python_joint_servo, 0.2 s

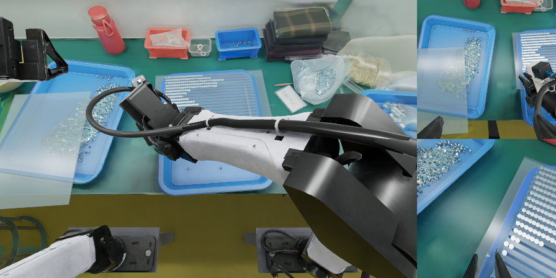R joints 54 110 68 -7 15 17, 320 143 70, 58 37 -72, 53 -85 0, 15. L joints 14 77 100 -84 7 11, 276 275 311, 49 0 -87, 1 -100 1, 92. Camera 50 1 552, 40 0 -91, 0 -100 0
right.servo_j([0.942, 1.914, 1.185, -0.123, 0.268, 0.290])
right.gripper.move(0.015)
left.servo_j([0.236, 1.348, 1.737, -1.470, 0.128, 0.197])
left.gripper.move(0.092)

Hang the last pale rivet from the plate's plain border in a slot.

right.servo_j([0.959, 1.923, 1.197, -0.113, 0.340, 0.337])
